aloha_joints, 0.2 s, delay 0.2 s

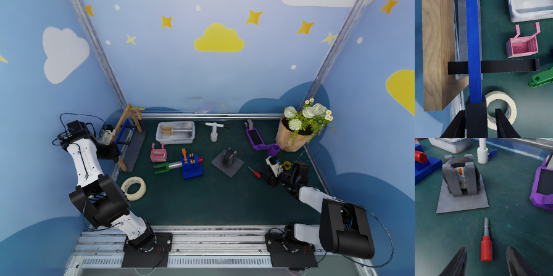R joints -9 73 21 11 -41 -30, 307 -242 89, 68 56 -48, 64 -77 0, 44. L joints 37 93 91 -67 18 36, 320 482 218, 47 -3 -88, -4 -100 2, 35. Camera -142 54 870, 65 0 -76, 0 -100 0
[0.645, 1.615, 1.580, -1.162, 0.309, 0.622, 0.38, -0.164, 1.276, 0.372, 0.194, -0.721, -0.517, 0.47]

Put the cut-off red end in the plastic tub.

[0.672, 1.600, 1.666, -1.271, 0.314, 0.653, 0.39, -0.164, 1.276, 0.372, 0.194, -0.721, -0.517, 0.45]
